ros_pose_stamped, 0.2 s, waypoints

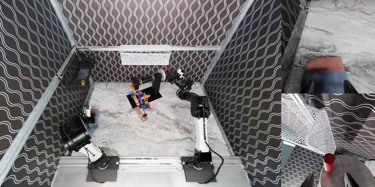R 621 -166 246, 60 72 35, 34 16 -93, 44. L 343 460 58, 86 0 -51, -1 -100 -3, 44. Camera -125 62 900, 63 0 -78, 0 -100 0
right_pose: {position: {x: 0.6212, y: -0.1662, z: 0.2465}, orientation: {x: -0.550, y: 0.151, z: -0.340, w: 0.748}}
right_gripper: {position: 0.0443}
left_pose: {position: {x: 0.3431, y: 0.4602, z: 0.0578}, orientation: {x: -0.870, y: 0.012, z: -0.494, w: 0.010}}
left_gripper: {position: 0.0440}

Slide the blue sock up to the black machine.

right_pose: {position: {x: 0.6212, y: -0.1662, z: 0.2466}, orientation: {x: -0.549, y: 0.152, z: -0.342, w: 0.748}}
right_gripper: {position: 0.0439}
left_pose: {position: {x: 0.3370, y: 0.4690, z: 0.0458}, orientation: {x: -0.876, y: -0.003, z: -0.483, w: 0.008}}
left_gripper: {position: 0.0442}
